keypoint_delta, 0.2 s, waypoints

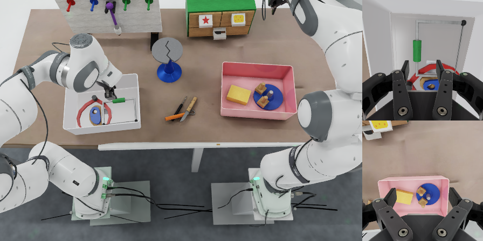R 380 754 740, 2 100 6, 99 -2 -11, 88. L -298 986 537, 4 100 1, 16 0 -99, 48. Camera 1110, -1 92 38, 100 1 0

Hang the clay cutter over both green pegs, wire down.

R500500500 L503503505488499502491500493
